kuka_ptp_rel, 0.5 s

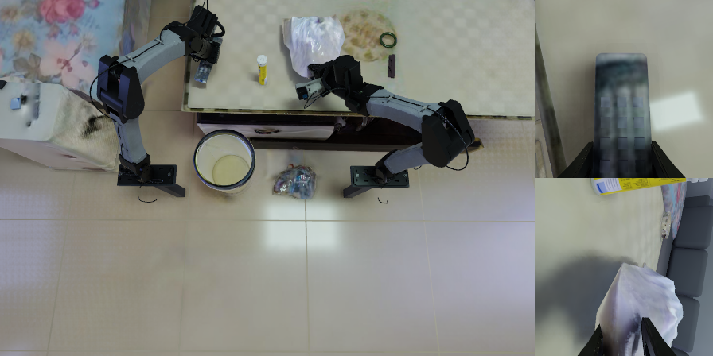R joints 39 83 44 10 2 -86, 335 -164 569, 70 53 -48, 42 25 87, 30. L joints -32 116 95 -43 -11 -14, 435 197 521, 47 -6 -88, -25 -97 -7, 46. Camera -222 -12 1409, 21 0 -98, 1 -100 0

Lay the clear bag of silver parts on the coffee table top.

R: PTP_REL {A1 0.09, A2 1.40, A3 -2.11, A4 3.59, A5 -0.01, A6 0.03}
R: GRIP(0.0)
L: PTP_REL {A1 -6.76, A2 2.76, A3 -0.74, A4 3.92, A5 -3.07, A6 -4.94}
L: GRIP(0.3)
